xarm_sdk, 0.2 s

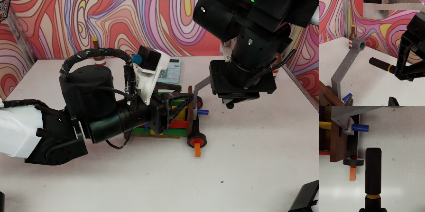R 203 -171 208, 35 -3 -94, -1 -100 2, 13. L 205 -71 222, 52 -85 -6, -85 -52 9, 35. Camera -127 -34 495, 74 2 -68, 0 -100 -3
right.set_servo_cartesian([202.8, -170.7, 208.1, 178.7, -20.7, -0.4])
right.set_gripper_position(116)
left.set_servo_cartesian([204.7, -71.4, 221.6, 125.0, -83.9, -3.5])
left.set_gripper_position(308)

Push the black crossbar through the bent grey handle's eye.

right.set_servo_cartesian([215.6, -177.3, 222.7, 179.8, -24.1, -4.2])
right.set_gripper_position(0)
left.set_servo_cartesian([212.1, -77.5, 222.6, 158.7, -85.9, -38.5])
left.set_gripper_position(319)
